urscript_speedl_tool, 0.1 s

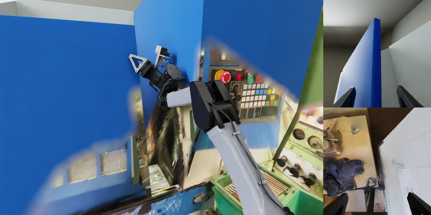R 646 123 -388, 47 88 10, 24 -2 -97, 92. L -111 -10 690, -74 -64 23, 15 18 97, 64. Camera 450, 0 28 96, 100 0 0

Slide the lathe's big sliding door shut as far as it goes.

speedl(in_tool([0.000, 0.000, 0.000, 0.00, 0.00, 0.00]), a=5) # right
rq_move(0) # right
speedl(in_tool([0.000, 0.000, 0.000, 0.04, 0.00, 0.01]), a=5) # left
rq_move(62) # left
